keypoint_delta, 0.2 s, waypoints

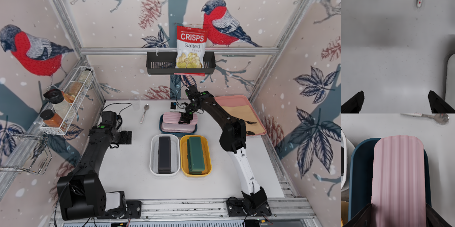R 66 763 610, -49 86 12, 9 -8 99, 74. L -262 730 429, -1 92 40, 100 0 3, 91. Camera 882, 0 77 64, 100 -1 0

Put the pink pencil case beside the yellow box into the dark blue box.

R492505496502494530491505451 L500498500505498504496499505
